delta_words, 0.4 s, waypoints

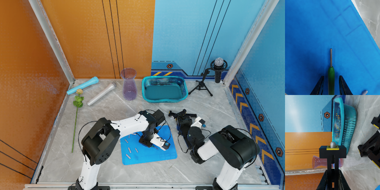R 211 790 501, -22 10 97, 5 99 -9, 16. L 46 873 373, 12 99 -5, -51 2 -86, 26. Camera 900, 0 77 64, 100 -1 0

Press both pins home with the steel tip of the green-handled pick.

R close 16 L down 2 away 6 tipnear 1 open 1
